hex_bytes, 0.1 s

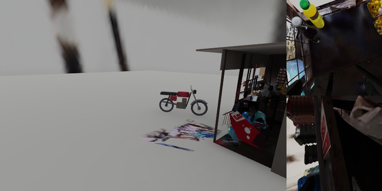R 4073 1050 4354, 11 28 95, 0 96 -28, 56. L 3377 753 4026, -16 89 43, 95 2 30, 92. Camera 1053, 0 22 97, 100 0 0

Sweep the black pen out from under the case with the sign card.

81A81781A80581B82C64E800800800800800800000
